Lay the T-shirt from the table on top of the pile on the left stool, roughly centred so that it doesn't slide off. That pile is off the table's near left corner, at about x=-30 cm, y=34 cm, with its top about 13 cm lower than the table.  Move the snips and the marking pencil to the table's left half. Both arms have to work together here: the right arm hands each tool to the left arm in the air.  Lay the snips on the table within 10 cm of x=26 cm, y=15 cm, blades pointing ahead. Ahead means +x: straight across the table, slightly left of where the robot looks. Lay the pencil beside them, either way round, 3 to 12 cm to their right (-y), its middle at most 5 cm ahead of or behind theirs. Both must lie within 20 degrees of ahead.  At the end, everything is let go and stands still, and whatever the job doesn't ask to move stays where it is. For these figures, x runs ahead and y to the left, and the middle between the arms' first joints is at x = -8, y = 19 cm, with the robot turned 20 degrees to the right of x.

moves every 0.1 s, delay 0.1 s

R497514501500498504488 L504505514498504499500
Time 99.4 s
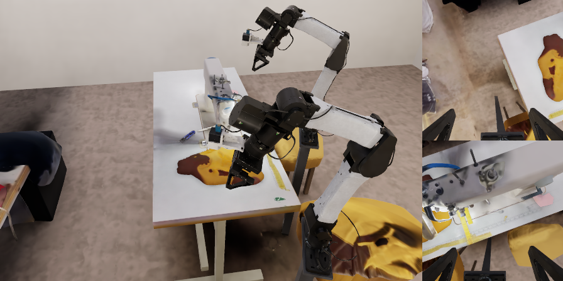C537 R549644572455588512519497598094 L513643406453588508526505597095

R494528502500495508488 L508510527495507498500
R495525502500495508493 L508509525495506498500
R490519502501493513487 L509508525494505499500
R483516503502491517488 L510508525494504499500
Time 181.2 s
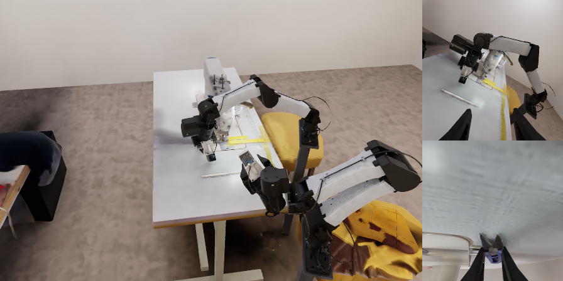C537 R491719529480590539409498459023 L535663443475507597585455526054

R502504499501499499477
R502504499501499499477
R502504499
R502504499
R502504500
R501504501
R501504501
R501504501
R501504501
R501504501
R501504501
R501503501
R501503501
R501503501
R501503500
R503493497
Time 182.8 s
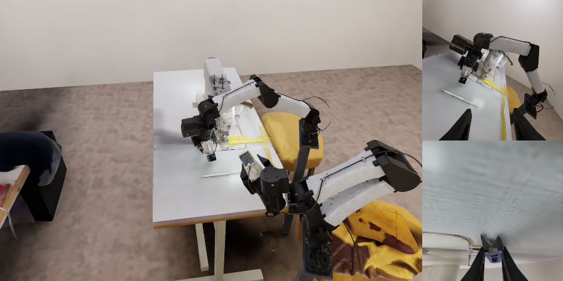C537 R491719529480590539409498458023 L535663443475507597585455526054

R504483493
R512479483498501498490
R519476470495502498490
R518475467493502500490
R520469464487504499490
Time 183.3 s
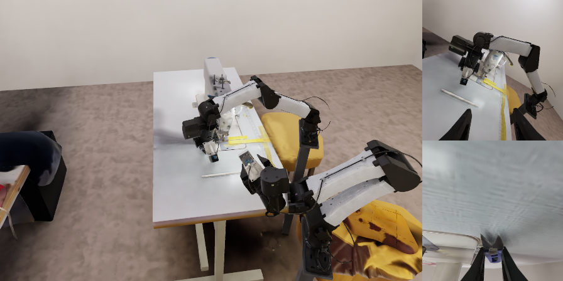C537 R495718525484590540409502458023 L535663443475507597585455526054

R521461466481506499490
R517459474482506499490
R519452471479507499490
R521449469476508498490
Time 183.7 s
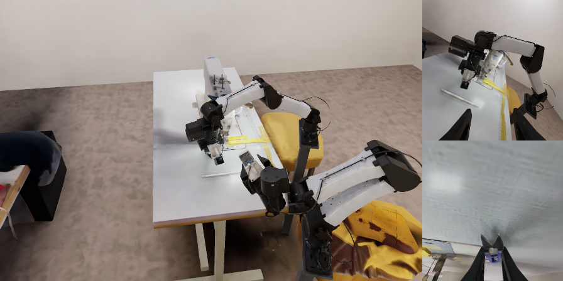C537 R501717517490595531408503461023 L535663443475507597585455526054

R524447466473508496490
R526445464471508495490
R526446464470509494490 L503504504496502503500
R526448465470509494490 L505508508493505506500
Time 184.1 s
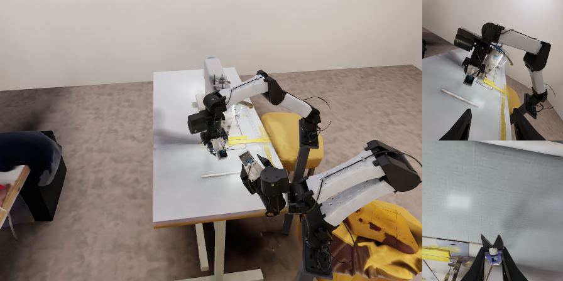C537 R507711510498599511406502466023 L535663443475507597586455526054

R526448464470509493490 L508511513489508509500
R525447465470509493490 L511514516487510511500
R523446466469509493490 L511518519485511511500
R524445466469510493490 L511522519484511511500
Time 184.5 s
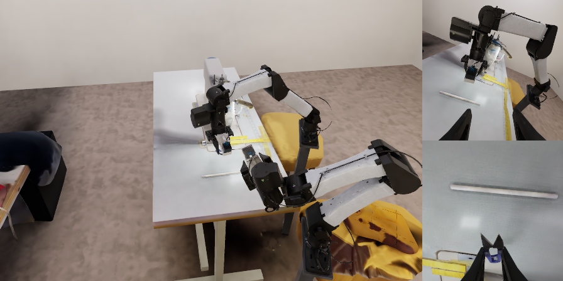C537 R514705501507599488404504473023 L537665448482514597592466521054

R523444466469510493490 L508523525486508507500
R521442464468509493490 L505522529490505504500
R518441463468509494490 L502517521494501502500
R517440463468509494490 L496509510497498502500
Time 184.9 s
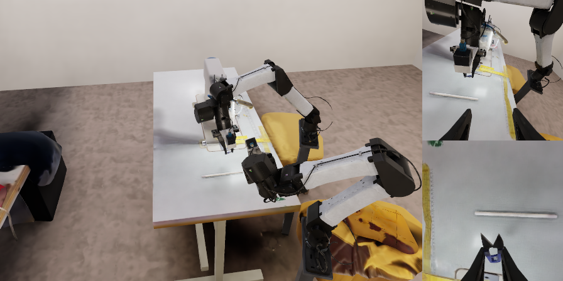C537 R522699493517592466403510479023 L541670456493525597596475514054

R517439464467509494490 L495505501498496501500
R516438464467509494490 L497505499
R515436464467509494490 L500505499
R513437466468509494490 L501505499
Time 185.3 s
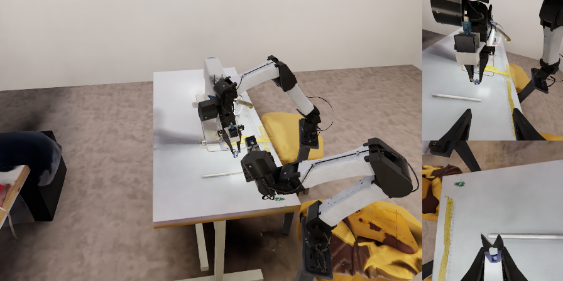C537 R529693485523580445403517484023 L540671458490526596596478516054

R509442472473507497490 L501504500
R508444475475505498490 L501503500
R506445477477504499490
R506447479478504499490
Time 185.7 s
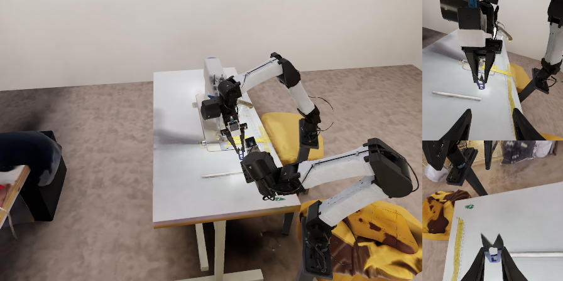C537 R532687479524567430403523488022 L540672457489527596596477517054

R506448481480503500490
R505451485483502502490
R505452486485501503490
R506453486485501503490
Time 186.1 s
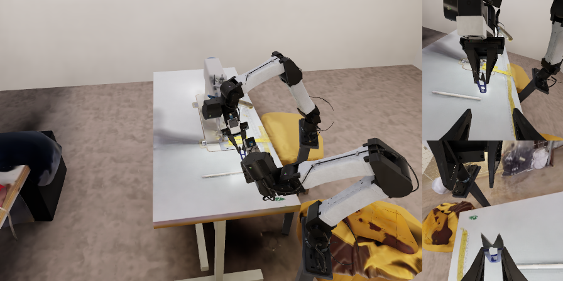C537 R533684476524559423404526490022 L540672457489527596596477517054

R507453486485501502490
R508453486484501502490
R507452486484500502490
R506454488486500503490
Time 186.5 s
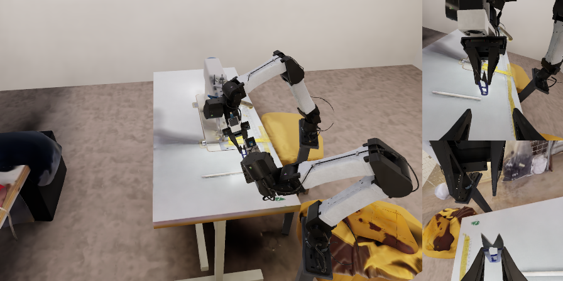C537 R534683474524554419404528491022 L540672457489527596596477517054

R504456490488499504490
R504458492489499504490
R504459493490499504490
R504459493490499505490
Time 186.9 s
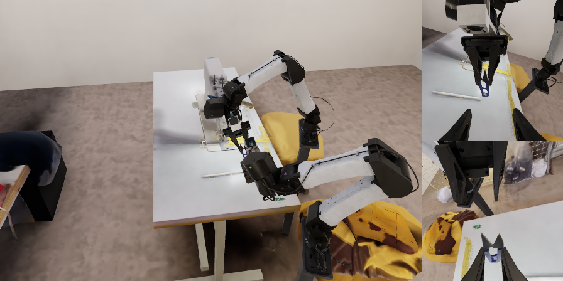C537 R534681473524551418405529490022 L540672457489527596596477517054

R504460494491499505490
R504463494491499505490
R502473496493499504490
R500485497496499502490
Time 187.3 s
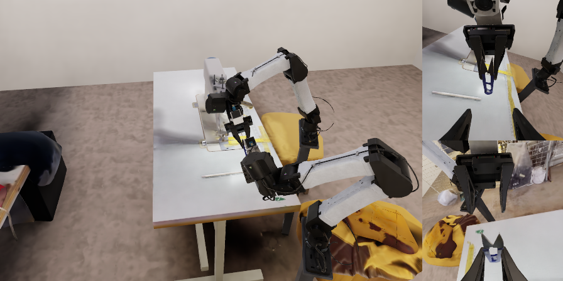C537 R536674472523547415404526488022 L540672458489527596596477517054

R498496498
R499501500
R500505500
R500506501
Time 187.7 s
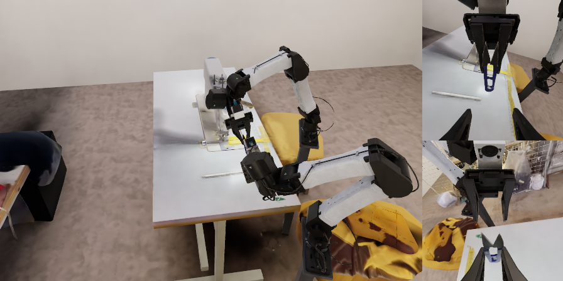C537 R535670471522544413404523487022 L540672458489527596596477517054

R500506500
R500505500
R499505500
R499505500
R499505500
R499505500
R499505500
R499504500
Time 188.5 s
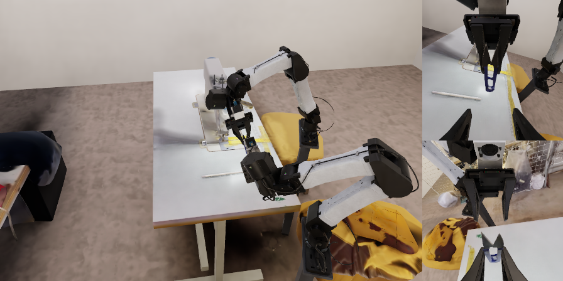C537 R535670471523544413404524487022 L540672458489527596596477517054

R499503500
hold
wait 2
L498504506502500502500
L496507512504499504500
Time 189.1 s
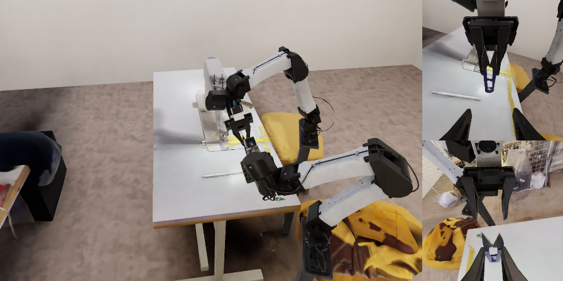C537 R535671471523545413404525487022 L540672458489527596596477517054

L494509519505498505500
L490505523506496506500
L487496517505495507500
L485492516505494507500
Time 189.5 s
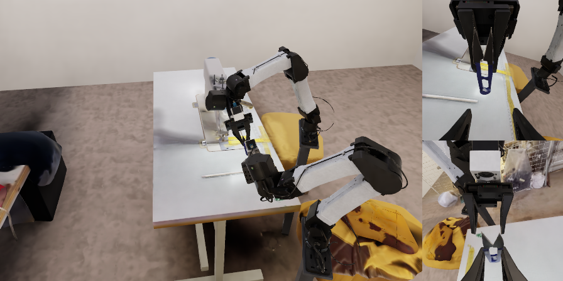C537 R535671471523545414404524487022 L542678463492525597596477514054

L486491514504495506500
L489496515503496504500
L490498513502496502500
L490496509502496502500
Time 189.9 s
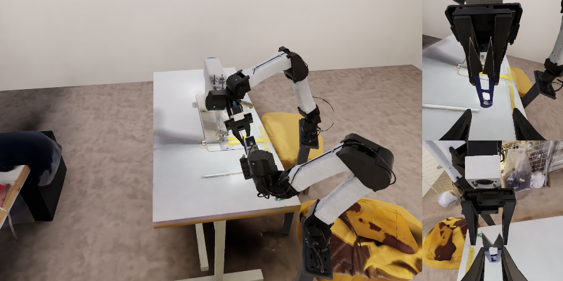C537 R535671471523545414404524487022 L540678468490521597597480515054

L490496508502496502500
L490496508501496502500
L491497510501497502500
L491496510501497502500
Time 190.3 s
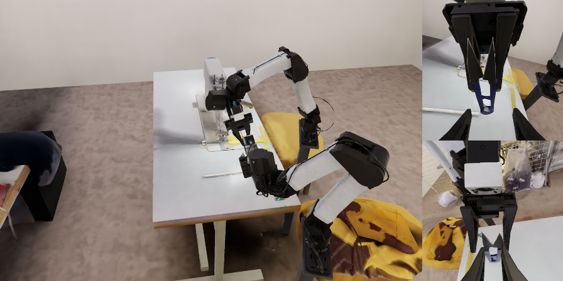C537 R535671471523545414404524487022 L540678470489521597597480516054

L490495508501497502500
L489493506501497503489
L489491504501497503489
L490491504502498503460
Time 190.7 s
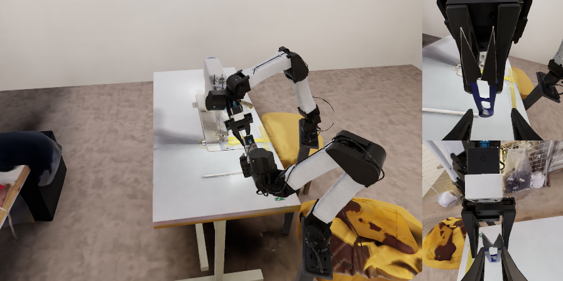C537 R535671471523545414404524487022 L540679472488522597596479516047

L491491504501498503460
L492492504502499503473
R497500500 L494491504502500503482
R498500500 L494491503502499503482
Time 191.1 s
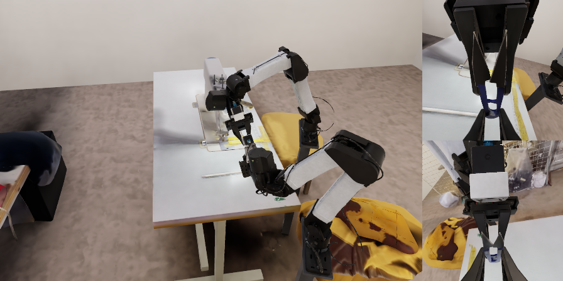C537 R536671471523545414404526487022 L539679472487522597596480518020

L495491502502499503482
L496492502502499502490
L496492501
R500501498 L497492501
R500501498 L497493501
R500501498 L497493501
R500501498 L497493501
R501501498 L498493501
R501502498 L498493501
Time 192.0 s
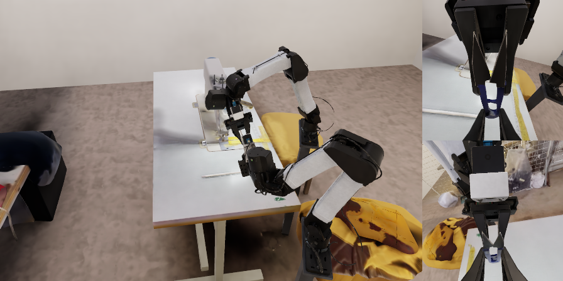C537 R535671471523545413404525488022 L538679473486522597596480518020

R501502498 L498493501
R501502498 L498494501
R501502498 L498494501
R501502498 L499494501
R501502498 L499494501
R502502498 L499494501
R502502498 L499494501
R502503498 L499495501
R502503498 L500495501
R503503498 L500495501
R503503498 L500495501
R503503498 L500496501
R503503498 L500496501
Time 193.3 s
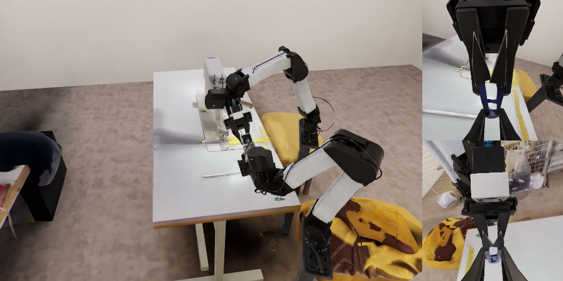C537 R534670472522544413404524488022 L537679473486522597596480519020

R503504498 L500496501
R503504498 L500496501
R503504498 L500496500
R503504498 L500497500
R503504498 L500497500
R503504498 L500497500
R503504498 L500497500
R503504498 L501497501
R504504498 L501497500
R504504498 L501497500
R504504498 L501497500
R504504498501499499528 L501497500
R504504498501499499528 L501497500
R504504498501499499523
R502504502 L506522496494501494490
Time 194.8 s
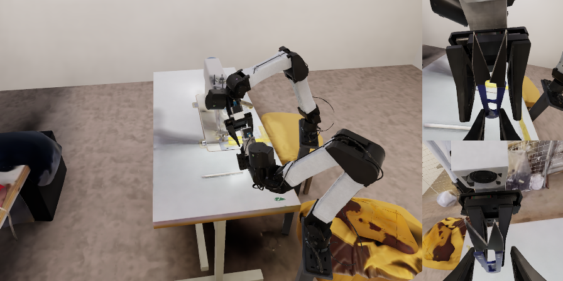C537 R535670470523545413403522486048 L535670474484512598598488517020

R499504506501502497500 L508540494490500488490
R500504506501502497500 L507542494489500487490
R497497517501501497500 L505537484489499487490
R491487530 L502526474491498489490
